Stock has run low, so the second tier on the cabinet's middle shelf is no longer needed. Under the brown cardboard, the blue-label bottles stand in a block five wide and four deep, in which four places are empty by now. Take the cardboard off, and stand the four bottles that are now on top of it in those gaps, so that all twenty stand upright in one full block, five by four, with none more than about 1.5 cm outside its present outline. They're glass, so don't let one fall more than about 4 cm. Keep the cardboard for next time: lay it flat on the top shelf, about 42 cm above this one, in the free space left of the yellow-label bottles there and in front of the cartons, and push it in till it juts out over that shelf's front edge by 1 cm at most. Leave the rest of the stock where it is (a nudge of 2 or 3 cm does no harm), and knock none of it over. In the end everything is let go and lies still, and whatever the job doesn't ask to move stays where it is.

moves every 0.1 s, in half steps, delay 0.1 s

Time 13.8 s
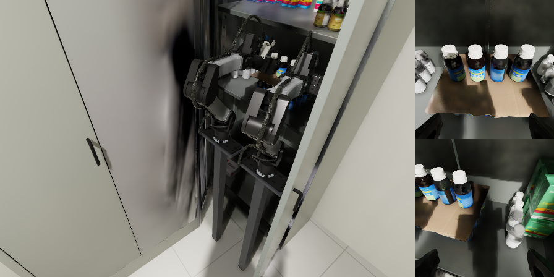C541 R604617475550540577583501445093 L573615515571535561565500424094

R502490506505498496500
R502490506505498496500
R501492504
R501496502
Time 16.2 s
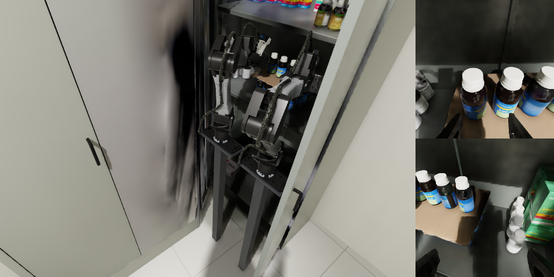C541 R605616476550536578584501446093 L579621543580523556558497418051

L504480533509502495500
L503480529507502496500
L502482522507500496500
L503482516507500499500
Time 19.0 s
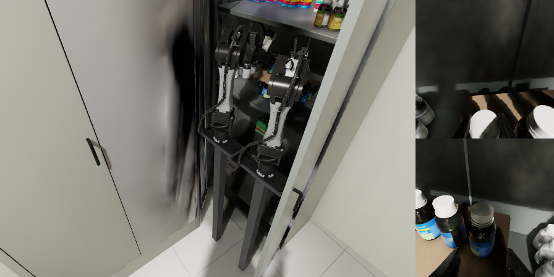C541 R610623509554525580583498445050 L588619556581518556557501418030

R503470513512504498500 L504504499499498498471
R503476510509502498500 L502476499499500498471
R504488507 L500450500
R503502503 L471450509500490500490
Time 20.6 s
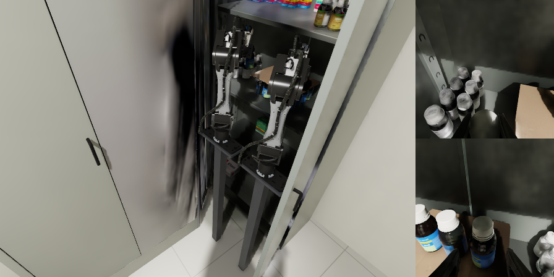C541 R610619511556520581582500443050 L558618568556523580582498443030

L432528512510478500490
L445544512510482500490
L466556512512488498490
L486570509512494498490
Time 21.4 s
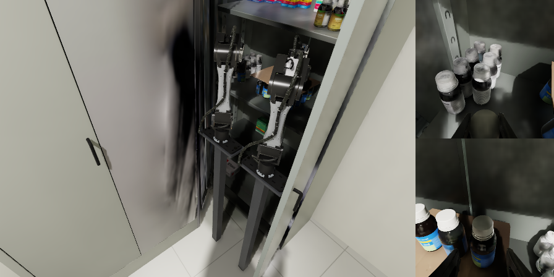C541 R610619511556520581582500443050 L549638570547525585588497453030

L497524503513500500490
L496518501513500500490
L496508501513500500490
L497502500513498500490
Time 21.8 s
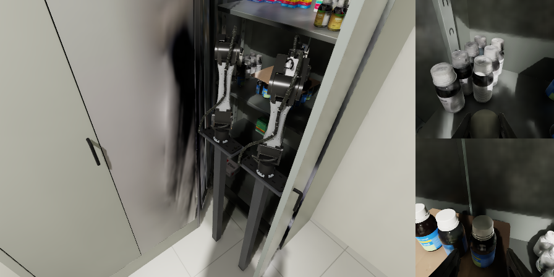C541 R610619511556520581582500443050 L549645571547523585588497453030

L497500500510498500490
L496502498510498500490
L497506497508500501490
L499510496507500499490
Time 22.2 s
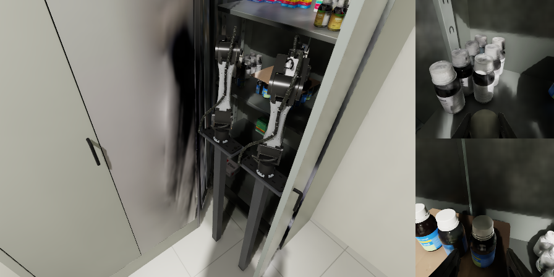C541 R610619511556520581582500443050 L549646571546521586588498453030

L499512496
L499512493
L498510491
L497512490
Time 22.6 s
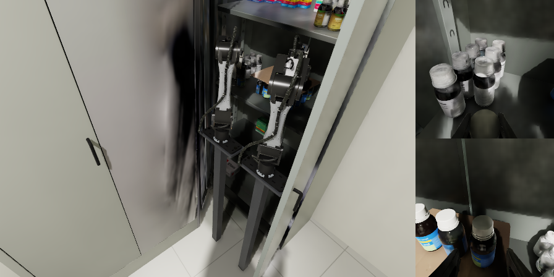C541 R610619511556520581582500443050 L550646572547518587588499453030

L497512490
L497512490
L498512491
L498510494
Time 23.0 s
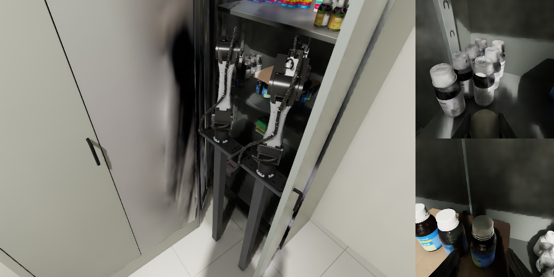C541 R610619511556520581582500443050 L549646572547517587588499453030

L499510496
L497510497
L497510497
L497510497
L497510497
L497510497
L499510498
L499510498
L499510498
L500510497
L500510497
L500510497
L499510498
L499510498
L500510497
L500508497
L500508497
L499508498
R510500515 L499508498497500503521
R521502532 L500506497497500503521
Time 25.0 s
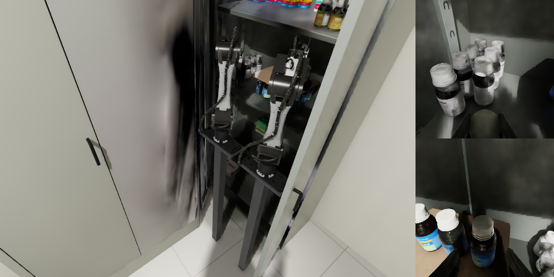C541 R610619511556520581582500443050 L549647571547517587588500453031

R531502547 L500504497498500501519
R536502553 L500470510512500498500
R537496547 L499420514520500496500
R534494542 L497388513522500498500
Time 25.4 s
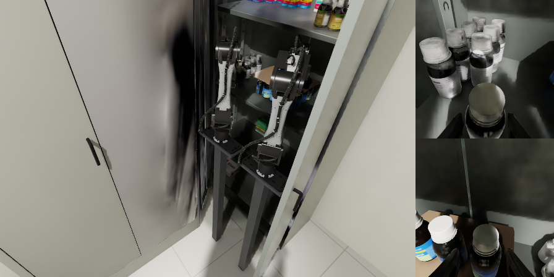C541 R614621517556522580582499443050 L549654569546527584588496453049

R523492528 L499390511522500498500
R514492517 L498374510522502498500
R508492509 L498382504516502497500
R509492508 L496380498512502498500
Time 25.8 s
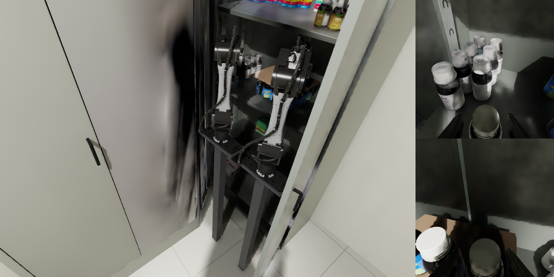C541 R616621521556522580582500443050 L549643569546524585588498453049

R508492506 L497398500512502498500
R508492506504500499491 L518414485512510498500
R508494506503500497491 L541434468509516498500
R504494505502500499495 L560436456507522496500
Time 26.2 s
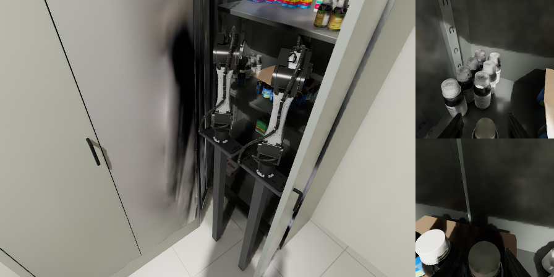C541 R617621521556521580582500443044 L549632567547523585588499452049

R503496503502500499460 L573432447512526495500
R500498500502500499460 L579438442512528495500
R500502500500500500472 L580452439510528497500
R500500500500500500472 L555464454509522498500
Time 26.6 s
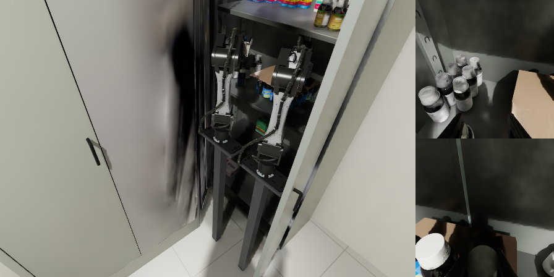C541 R617620522556520581582500443029 L559627560556522580582498443049

R500500500500500500472 L554466455507522496500
L558462451509522495500
R500502500 L571458441511526494500
L557458453512522495500
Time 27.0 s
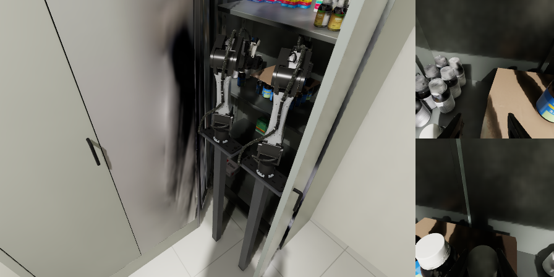C541 R617620522556520581582500443029 L568626553564524573576498435049

R500484500 L554456455511520494500
R499468498 L558458451511522494500
R499450498 L571454441511526494500
R499452498 L554454455512520493500
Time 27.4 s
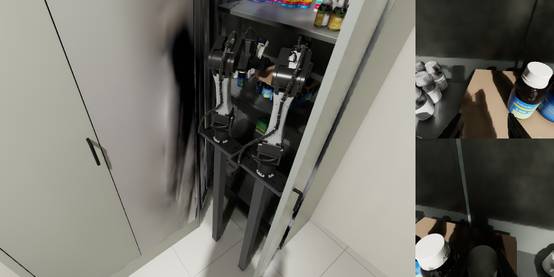C541 R617620522555522580582500443029 L577625545572524566568498427049

R490454466504502499490 L546454462512518493500
R482460434 L545454463512516493500
R480462420504504499490 L548452460512518493500
R478462411506506498490 L532450473512512493500
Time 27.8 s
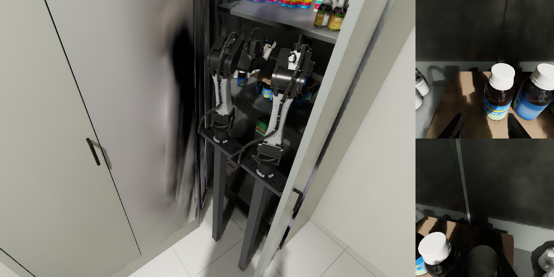C541 R617618518556523580582499443029 L585625539577525558561497421049

R477470410506506498490 L515450490514506491500
R476488403503506497490 L509450498514504491500
R484490427 L507446499515504490500
R485488429502506499490 L507448499515504490500
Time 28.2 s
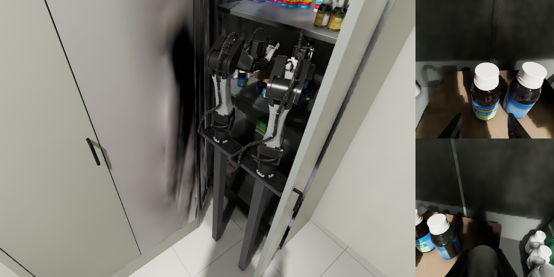C541 R613615505557521579581500441029 L587625537579526556559497419049

R481488424 L507446499515504490500
R477496407502506499490 L508448501515504490500
R482492429 L507454502512502490500
R482492432 L506470501509502492500
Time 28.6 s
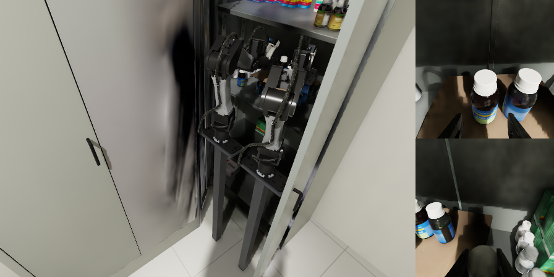C541 R611614494559521578579500439029 L588621537580522556558498419049

R481500427500504500490 L503486500
R477506407498506501490
R481500430
R483528449
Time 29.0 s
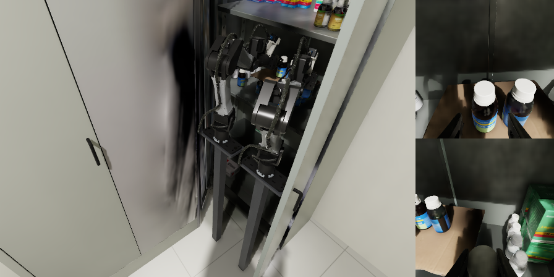C541 R609613482562519576578500437029 L588618537581518556557500418049

R488564461 L500504500
R489582462 L500504500
R494572474 L500504500
R496552493511500494490 L500504500
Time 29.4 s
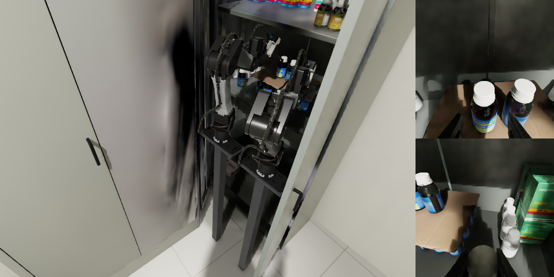C541 R607625475562526574577499436029 L588618537581518556557500418049

R500550503512500493490 L500504500
R501528504512500493490 L500504500
R504516505514500491490 L500504500
R505504506518500490490 L498504501
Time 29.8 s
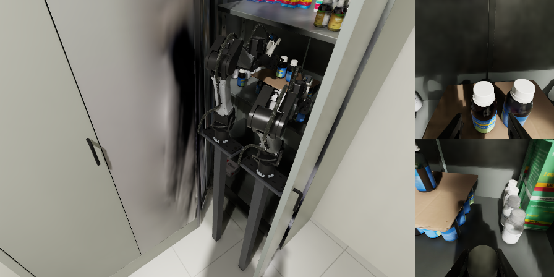C541 R607639474562528574577499436029 L588618536581518556557500418049

R505514506516500492490 L498504501
R503514503512500493490 L498504501
R504502502514500491490 L498504501
R503490503516500492490 L498504501
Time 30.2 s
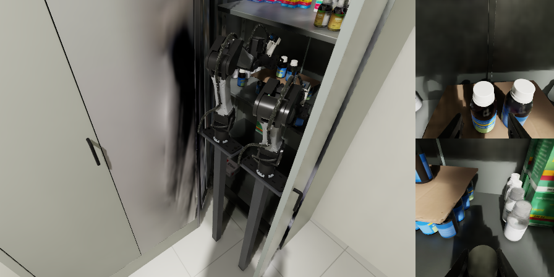C541 R608646475561527574577499436029 L588618536581518556557500418049

R503490503514500491490 L498504501
R501494502512500493490 L498504501
R500494500511500494490 L498504501
R500498500509500495490 L498504501
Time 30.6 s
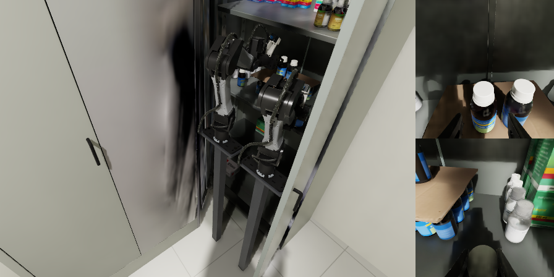C541 R609647476562524575577499436029 L588618536581518556557500418049

R500502497507500496490 L498504501
R499502496506500498490
R498502494 L500504500
R495502494 L500504500
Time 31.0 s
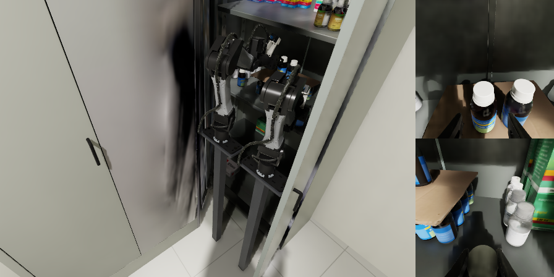C541 R609647477562521575577500436029 L588618536581518556557500418049

R495502494
R495502494
R495502494
R496502495
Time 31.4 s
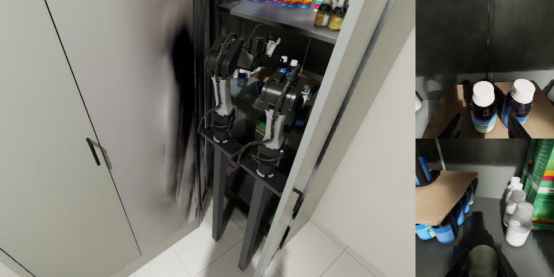C541 R609647476562520576577500436029 L588618536581518556557500418049

R497502497
R499502496
hold
hold
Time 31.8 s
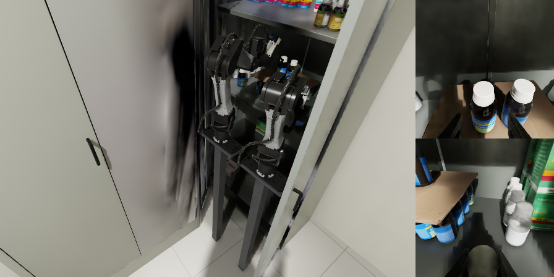C541 R609647476562520576577500436029 L588618536581518556557500418049

hold
hold
hold
L515504511
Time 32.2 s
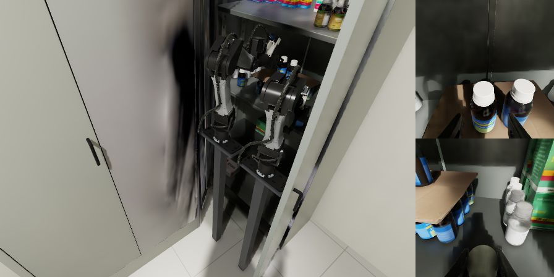C541 R609647476562520576577500436029 L588618536581518556557500418049

L529504523
L545502533
L551486536
L548474536507500496500
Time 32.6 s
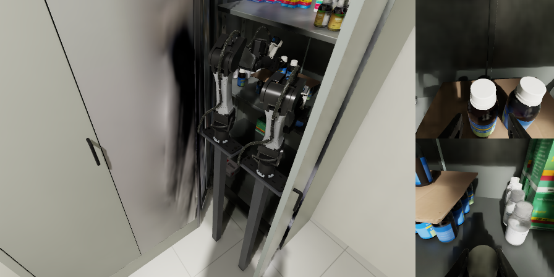C541 R609647476562520576577500436029 L593623539581522555557498418049

L544472534509498495500
R500502500500500500525 L529472523509498495500
R500500500500500500525 L516476513508498494500
R500500500500500500522 L508476506506500495496
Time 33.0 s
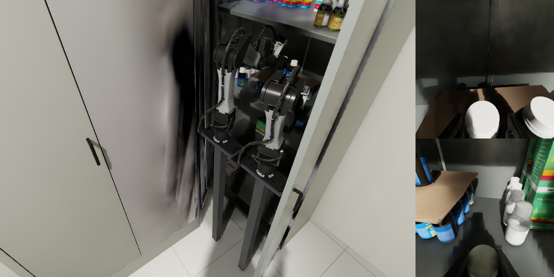C541 R609647476562520576577500436042 L598623543580522555557498418049

L507474505506500495500
R497472500 L507476505506500495495
R495446497 L507478505506500495500
R492416496 L507480505506500495500
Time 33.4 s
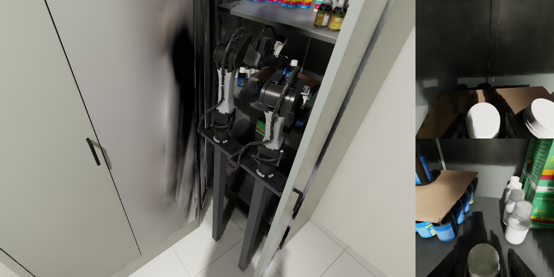C541 R608646475562520576577500436053 L598622544580521556557499418045

R493414498 L505486503
R493438498489500506500 L503494500
R489468525481496511500 L500498500500500500460
R487480550477490514500 L500500500500500500460
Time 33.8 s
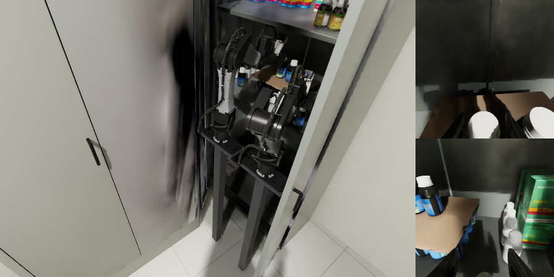C541 R608627475563512577578501437053 L599620544581518556557499418037

R489486559479490512500 L500502500500500500471
R491492567483488511500 L500502500500500500471
R490496576485486510500 L500502500500500500471
R491496583488486507500
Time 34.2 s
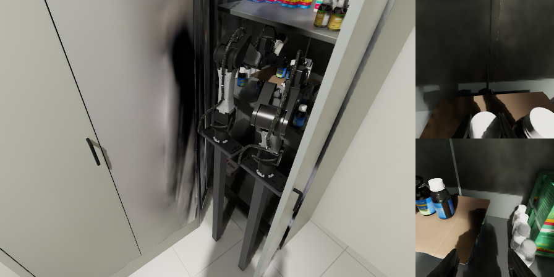C541 R606623484557522579581500442053 L599620544581518556557499418030

R490490589491484508500 L500482500
R489484590492482506500 L499464498
R487482591492482506500 L497448500
R486484592492480506500 L467450501503492500490
